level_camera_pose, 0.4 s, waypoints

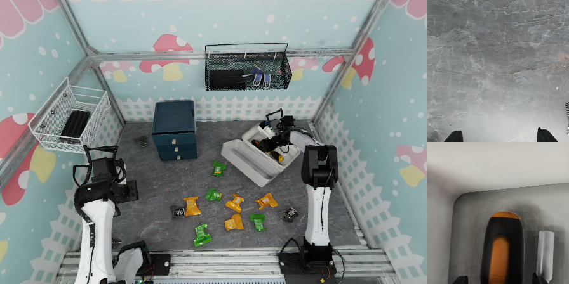R 252 853 660, -57 75 32, 70 25 67, 44. L -317 708 325, -8 91 41, 98 -1 21, 53. Camera 883, 0 78 63, 100 0 0
R563713415443575532570525567044 L421677331492591541598499521053

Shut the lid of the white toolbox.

R563692414444576532570523567046 L437669352490578562599499517046
